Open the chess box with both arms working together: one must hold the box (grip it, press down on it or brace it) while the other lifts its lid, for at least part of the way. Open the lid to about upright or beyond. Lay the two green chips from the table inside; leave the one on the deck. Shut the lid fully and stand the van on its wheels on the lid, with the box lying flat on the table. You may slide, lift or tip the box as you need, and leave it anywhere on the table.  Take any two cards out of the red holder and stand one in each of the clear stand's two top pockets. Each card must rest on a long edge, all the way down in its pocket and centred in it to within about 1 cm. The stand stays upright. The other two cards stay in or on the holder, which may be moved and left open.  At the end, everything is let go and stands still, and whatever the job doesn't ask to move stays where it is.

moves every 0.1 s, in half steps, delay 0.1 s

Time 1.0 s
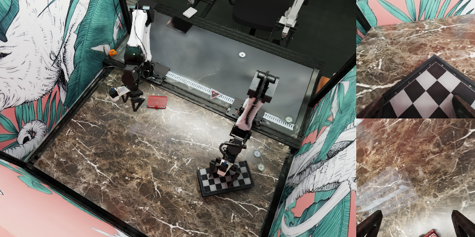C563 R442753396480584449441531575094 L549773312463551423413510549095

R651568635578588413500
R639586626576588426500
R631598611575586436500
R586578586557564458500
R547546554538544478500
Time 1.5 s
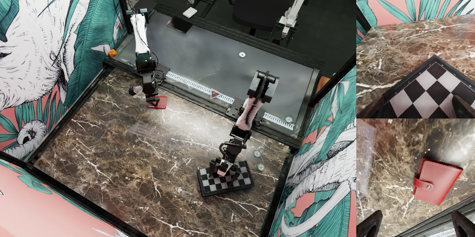C563 R470770417512599491492510599094 L549773312463551423413510549095

R518510522517526489500
R506504515511514494500
R500504518510508497500
R500506521509504500500
R497506520510502502500
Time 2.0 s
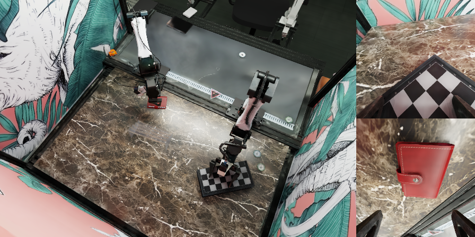C563 R475773420518598497507502600094 L549773312463551423413510549095

R497506520508500502500
R497504515507500501500
R498504513
R498502508
R498502505
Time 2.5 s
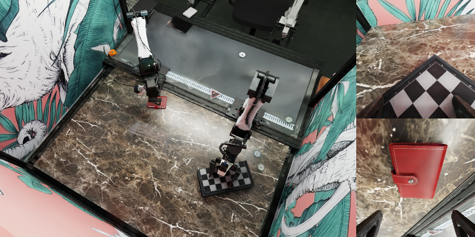C563 R474773422518598500508499600094 L549773312463551423413510549095

hold
hold
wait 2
R498534496
R498568496
R499572494
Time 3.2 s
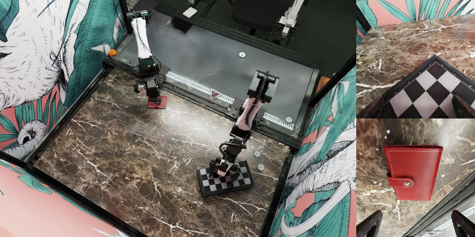C563 R474777425517598503508495600094 L549773312463551423413510549095

R502556483493498499500
R506534469487498498500
R505534475488498499500
R504524482493498499500
R501514488
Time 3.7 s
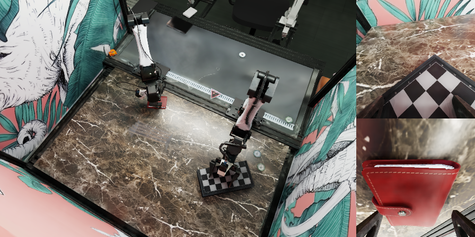C563 R474786424518598502508497600094 L549773312463551423413510549095

R500506491
R501504493
R500504496
R500504496
R500502496
R500502496
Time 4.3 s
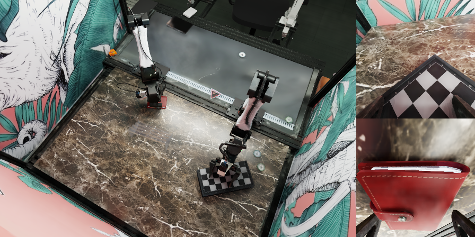C563 R474787423518598502508497600094 L549773312463551423413510549095

R500500496
hold
hold
hold
R499498498500502500495
R499500498500502500495
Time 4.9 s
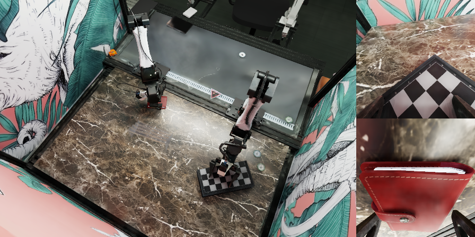C563 R474787423518598501507498600093 L549773312463551423413510549095

R499498498500500500492
R500498500500500500492
R500498500500500500492
R500498500500500500492
R501498502500500500492
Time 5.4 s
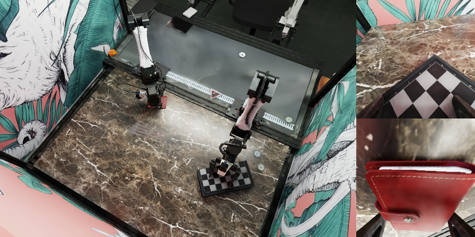C563 R474787422518598500507499600081 L549773312463551423413510549095

R500500500500500500492
R500500500500502500492
R497500499500502500492
R500500500500502500495
R500500500500500500495
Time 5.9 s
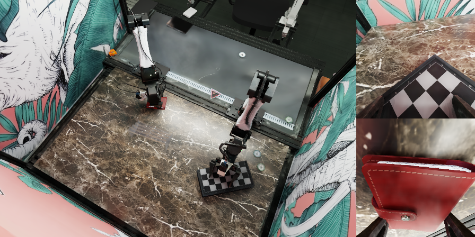C563 R474787423518598500507498600072 L549773312463551423413510549095

R500500500500500500506
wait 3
R502474499
R504450498500496500500
R532426488497464504500
R560414477495434503500
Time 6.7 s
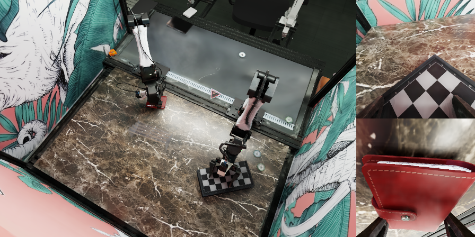C563 R475784422518598501506498600072 L549773312463551423413510549095

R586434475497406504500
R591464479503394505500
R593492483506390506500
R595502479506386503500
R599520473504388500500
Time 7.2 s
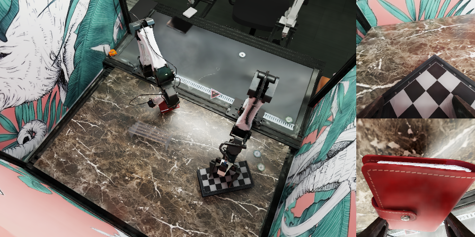C563 R493774413513599508451500587072 L549773312463551423413510549095

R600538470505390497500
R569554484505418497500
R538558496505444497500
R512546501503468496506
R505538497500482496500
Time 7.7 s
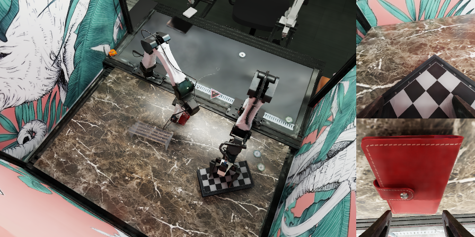C563 R509783407506598518413497550068 L549773312463551423413510549095

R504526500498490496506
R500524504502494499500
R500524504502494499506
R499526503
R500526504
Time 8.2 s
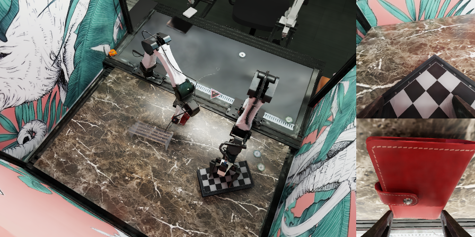C563 R510784407507598518412498547065 L549773312463551423413510549095

R500526504
R500524504
R499526503
R499526503
R500526504
R500526504
R500524504
R500526504
R500514504502494499530
R500502504502494499530
R500466504502496499517
R500428504
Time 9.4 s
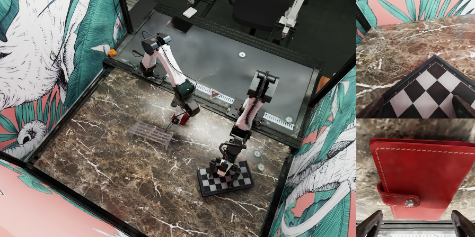C563 R510784407507598517411498546093 L549773312463551423413510549095

R499432503
R500446504
R495470512
R495482512
R499484507
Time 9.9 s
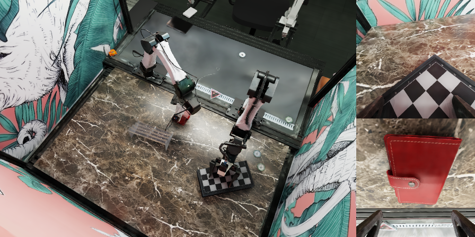C563 R510778406507598518411498546093 L549773312463551423413510549095

R500484504
R501484502
R502486499
R504492498
R504498500
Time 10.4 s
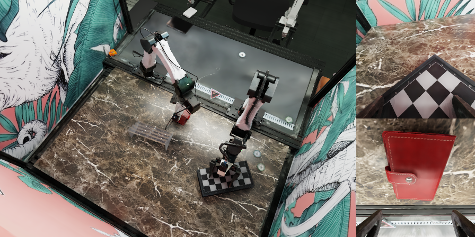C563 R510776407507598518411498545093 L549773312463551423413510549095

hold
hold
R505502504480470509495 L479478550509514482460
R508502511457442518495 L457458598520528465460
R510504515443418530492 L439448641525546448460
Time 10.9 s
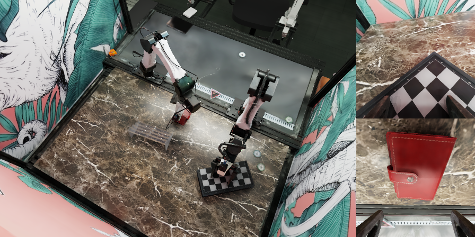C563 R510775407505599514408498540090 L548772315463554425415512551067

R511506512437410540492 L437458658528554438480
R505510497436410550492 L451504668535560425488
R502510487437410556492 L464536680538564414500
R499506485439410564492 L473542680535570416500
R500500482442412569492 L474530677530574423500
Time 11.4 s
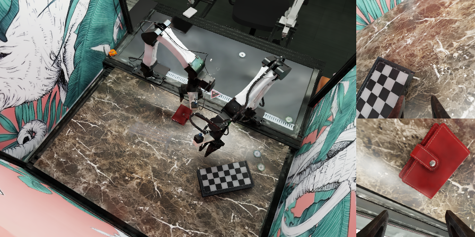C563 R516775414483596478404479483076 L530761345456575450451527583037

R500498482446416578492 L473526671528576433500
R499502485450418585492 L470528670529578439500
R496506488458422597492 L469530668531580447500
R495502491461424602492 L464532671535580454500
R489498488470448577492 L461544670537578462500
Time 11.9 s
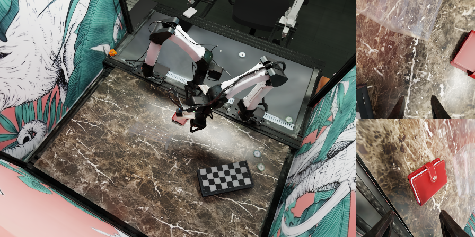C563 R521774417469574441444435448061 L519764377470594484510520597037

R491490482478470548492 L460554668540574470500
R491486480484486525492 L479538615532550479500
R490492481486494516492 L494514566521528489500
R492496484489496513492 L504492529513512495500
R491498487490498512492 L504486516508506498500
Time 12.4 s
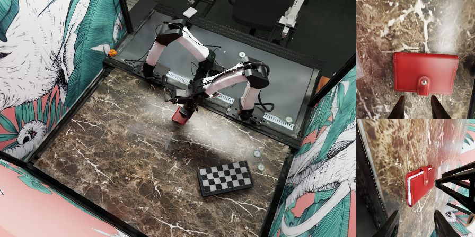C563 R521774417465561429471421446046 L512773398484598508546501589037

R493502490494500510492 L505488513508504498500
R494504494497500506492 L506490511505502497500
R498502496497500504492 L505490509
R500500500500500500492 L506492506
R500502500500500500492 L504496503
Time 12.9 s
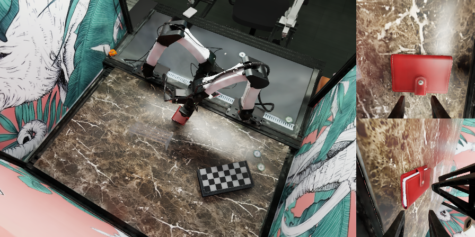C563 R520774415463557427475418449031 L512771400484598511547498588037

R501502502502502499492 L503498501
R501502502502502499492
R501502502502502499492
R499502503501502497492 L497496499
R498502501501502497492
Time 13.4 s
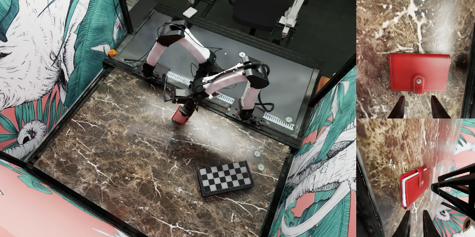C563 R521773415463557426475418449014 L513771400485598511547497588037

R499504503501500497494
R499504503502500499495
R499502503502500499495
R499502503502500499495
hold
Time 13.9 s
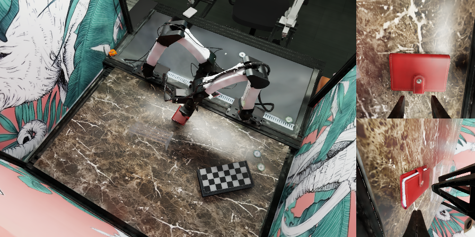C563 R520773415463557426475418449001 L513771400485598511547497588037

hold
hold
R491514487500502500500
R481524472500504500500
R474532459500506500500 L497524504500504500500
R477534451 L495548507500508500500
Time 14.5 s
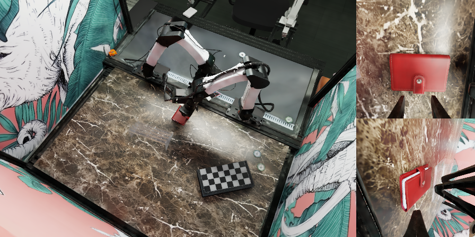C563 R518776413461557428474418449000 L513771400485598511547497588037

R493530465 L495554507500508500500
R505528479 L504562507500508496500
R512526489 L508558507502506495500
R508528494 L507550505502506495500
R506520494 L509542504502504495500
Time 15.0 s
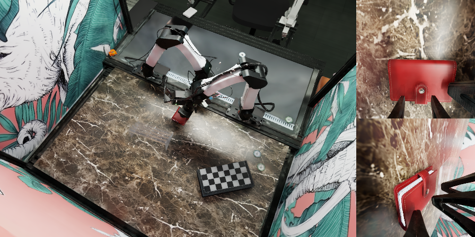C563 R514782408460558430471419449000 L511776400482598511548499587037

R504512495 L510536506502504495500
R505508497 L514534504501504493500
R505508497 L514532506501504493500
R505508497 L516532505501504493500
R505508497 L516532505502504492500
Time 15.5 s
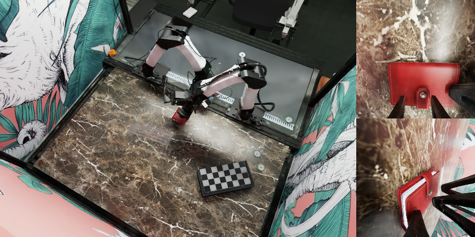C563 R515782408460558429472418449000 L510777400481598511549499587037

R504508498 L516528505502504492500
R504508498 L507514505
R503508501 L502504504
R503508501
R504508503
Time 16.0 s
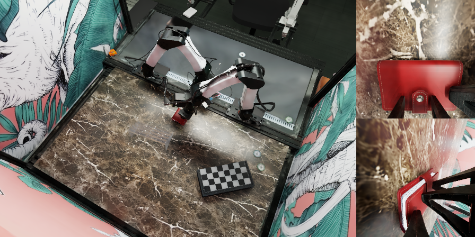C563 R515783408460556427475417450000 L512780400485598512550497587037

R504508503
R504508503
R504506503
R504506503
R504506503
R504506503
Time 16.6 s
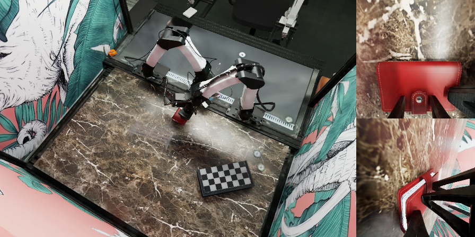C563 R515783408460555427476417450000 L512780401485598513550497586036

R503506501
R503506501 L502502499499500498495
R504506503 L502502499499500498495
R504506503 L504502500499500498494
R503506501 L504502500499500498494
R503506501 L504502500499500498494
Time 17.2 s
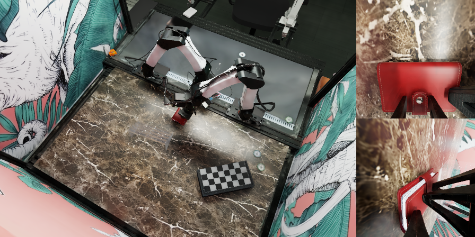C563 R515783408460555427476417450000 L512780401484598513550497586030

R504506503 L504502500499500498494
R504506503 L506494499499500498494
R504506503 L508488498499500498494
R504506503 L509482495499498498494
R504506503 L510478493499498498494
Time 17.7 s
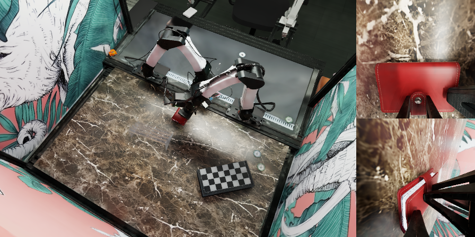C563 R515783408460555427476417450000 L512780401484598513551497586022

R504506503 L510478493497498499495
R504506503 L507478492498498501495
R504506503 L507478492498498501507
R504506503 L507478492
R503506501 L507478492
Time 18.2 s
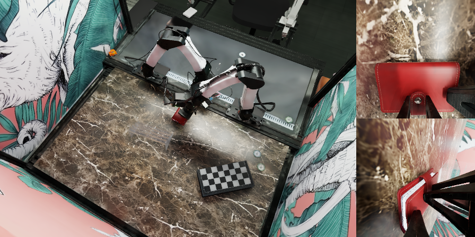C563 R515783408460555427476417450000 L512780401484598513551497586021

R504506503 L507478492
R502506504 L505478493
R500508504505504497500 L501480497
R496506505506504499500 L497484499
R496508505506504499500 L496492500
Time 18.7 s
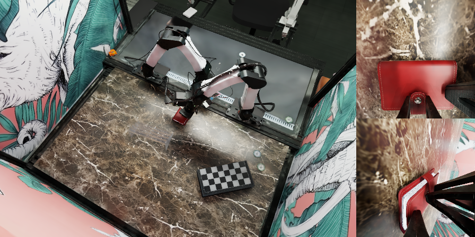C563 R516782407461554425475416452000 L513778401485598511551498586021

R496508505506504499500 L494496501
R496508505506504499500 L492496502
R496508505506504499500 L492496502
R496508505506504499500 L492496502
R496508505506504499500 L492498502
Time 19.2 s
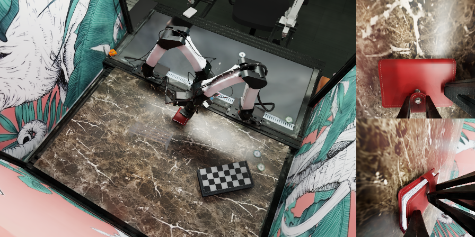C563 R516782407461554425475416452000 L514778400485598511550498586021

R496508505506504499500 L492498502
R496508505506504499500 L493498504
R496508505506504499500 L495500503
R496508505506504499500 L496500502
R496508505506504499500
R496508505506504499500
R496508505506504499500 L496500502
R496508505506504499500
R496508505506504499500
R496508505506504499500
R496508505506504499500
R496508505506504499500
R496508505506504499500
R496508505506504499500
R496508505506504499500
R496508505506504499500
R496508505506504499500
R496508505506504499500
R496508505506504499500
R496508505506504499500
R496508505506504499500
R496508505506504499500
R496508505506504499500
R496508505506504499500
R496508505506504499500 L498500501500500500521
R496508505506504499500 L500500500500500500521
R494506506507504501500 L500502496497500499513
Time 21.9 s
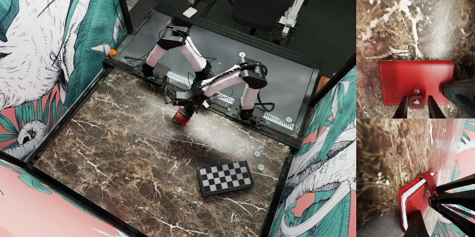C563 R516782407461555426474416452000 L513777401484598514551496586035

R494506506506504499500 L504506491
R494506506504504500500 L506506490494498497500
R494504506504504500500 L506506490494498497500
R494506506504504500500 L520504483494498497500
R494506506505504502500 L535502477
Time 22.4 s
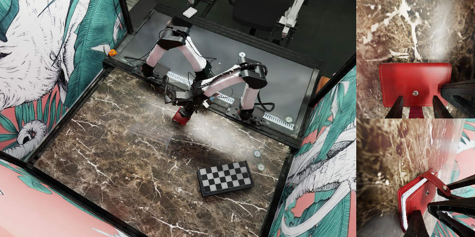C563 R516782407461555426474416452000 L512777401484598514551496586041

R494506506507504501500 L549504472
R494504506507504501500 L561508465
R494506506506504499500 L548518475
R494506506506504499500 L534528487
R494506506506504499500 L517536498
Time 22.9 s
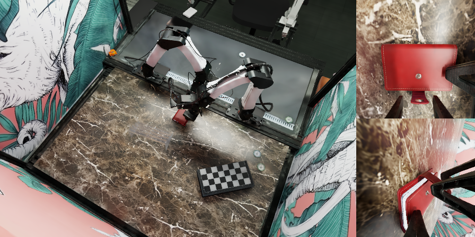C563 R516782407461555426474416452000 L518777397484598512550497587041

R494506506506504499500 L507538501
R494506506506504499500 L504534500
R494506506506504499500 L509528500
R494506506506502499500 L511520499
R494506506506504499500 L513518500
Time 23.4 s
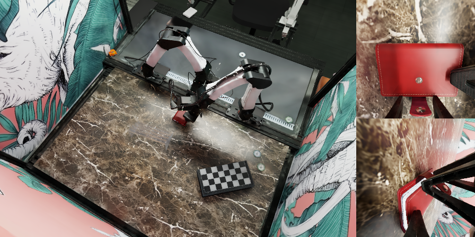C563 R516782407461555426474416452000 L518780397483598512550498586041

R494506506506504499500 L516518501
R494506506507504501500 L516518501
R494506506506504499500 L515516499
R494506506506504499500 L511512499
R494506506506504499500 L511510499
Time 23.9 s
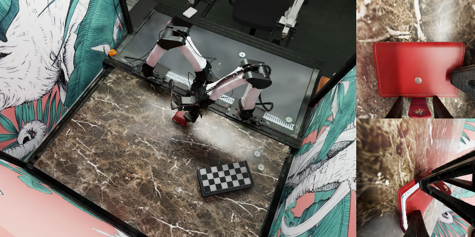C563 R516782407461555426474416452000 L518781397483598512550498586041

R494506506507504501500 L509510500
R494506506507504501500 L511510499
R494506506506504499500 L511510499
R494506506506504499500 L511510499
R496504505506504499500 L511510499
R494506506506504499500 L511510499
R494506506507504501500 L511510499
R494506506507504501500 L511510499
R494506506506504499500 L515502494
R494506506506504499500 L519494490500502496500
R494506506506504499500 L518502491
R494506506506504499500 L519512492
R494506506506504499500 L517510493
R494506506506504499500 L517510493
R494506506507504501500 L517510493
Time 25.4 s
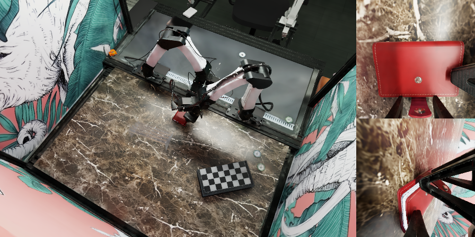C563 R516782407461555426474416452000 L519781397483598513552498586041

R494506506506504499500 L517510493
R494504506506504499500 L517510493
R494506506507502501500 L517510493
R494506506507504501500 L517510493
R494506506506504499500 L517510493
R494506506506504499500 L517510493499500494500
R496506505506502499500 L517510493499500494500
R494506506506504499500 L517510493499500494500
R494506506507504501500 L517510493499498494500
R494506506507504501500 L517510493499498494500
R494506506506504499500 L519494492499498494500
R494506506506504499500 L519476490499498494500
R494506506506504499500 L522478491499498494500
R494506506506504499500 L521478489
R494506506507504501500 L507480492
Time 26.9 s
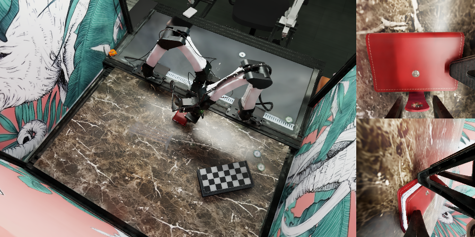C563 R516782407461555426474416452000 L521781396486598513551496586041

R494506506507504501500 L501486493
R494506506506504499500 L498494496
R494506506506504499500 L495500498
R494506506507504501500 L490502498
R494506506506504499500 L486506499
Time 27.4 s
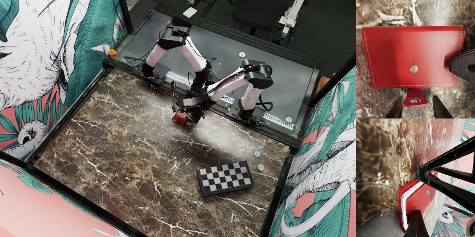C563 R516782407461555426474416452000 L522782396487598513551496586041

R494506506506504499500 L488504499
R494506506506504499500 L493500499
R494506506507502501500 L493494499
R494506506506504499500 L493492499
R494506506506504499500 L494492501
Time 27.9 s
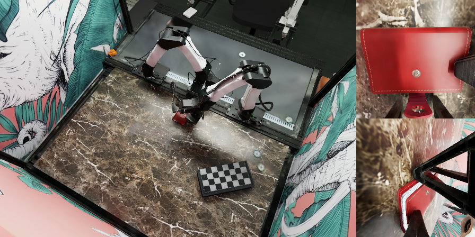C563 R516782407461555426474416452000 L522783396486598513551496586041

R494506506506504499500 L494492501
R494506506506504499500 L495492498
R494506506506504499500 L495492498
R494506506507504501500 L495492498
R494506506507504501500 L496492500
R494506506506502499500 L496494500
R494506506506504499500 L496494500
R494506506507504501500 L496494500
R494506506506504499500 L496494500
R496484505506502499516 L492494502499500503494
R494462506506504499516 L489494506499500503494
R494464506506504499512 L489496506501498502488
R497474511510502497500 L490496503501498502488
R510472519506502499500 L493498504500500500488
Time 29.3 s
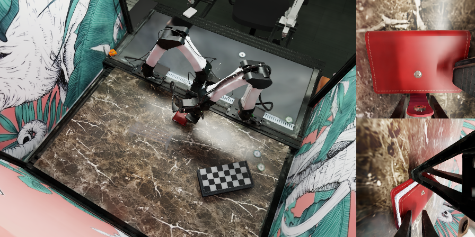C563 R515781406460555426474416452014 L521782396485598512551497586030

R525466530 L495500503500500500488
R519478524 L496500505500500500488
R503494510 L496500502500500500489
R481494499498502510500 L498502501509500518494
R478486493497502511500 L500502500520500534494
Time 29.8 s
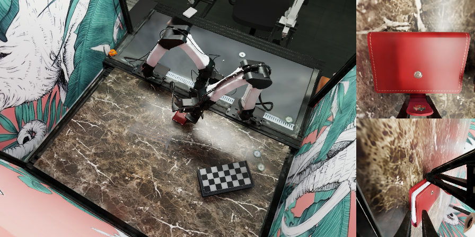C563 R521782410463560429470420448015 L520782396484598513550497586021

R483476493494500510500 L504504503529502550494
R485472492493500508500 L502502504534502556504
R485472492493500508500 L495502507535506561500
R483472493493500508500 L493502508535508561500
R483472493494500510500 L491500509534508564500
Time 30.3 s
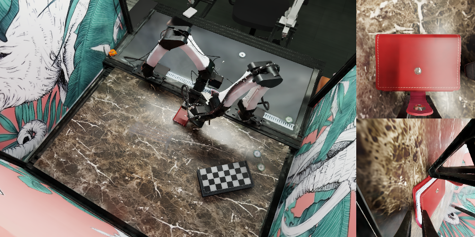C563 R520784410462561430470421447015 L522784395457586527548497588021

R486472494493498508500 L492498511535508565500
R490474494494498506500 L492496511523508549500
R497480495495498503500 L495496512514508531500
R500484496 L502498512506508515500
R502490499 L504500512505506509500
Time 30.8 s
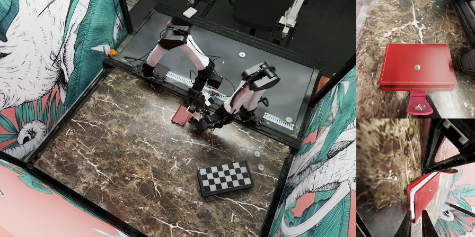C563 R518781410460557429473418449015 L521785394435566538549498587021

R502496499 L506500511506506506500
L508502511506506506500
L507502510505504504500
L506500506
L503500505
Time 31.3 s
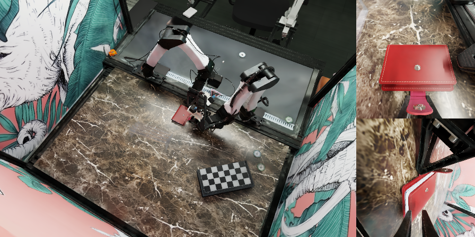C563 R518780409460557428474418450015 L521785395434563541551498586021

hold
hold
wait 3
R501508502
R497514504
R497520506
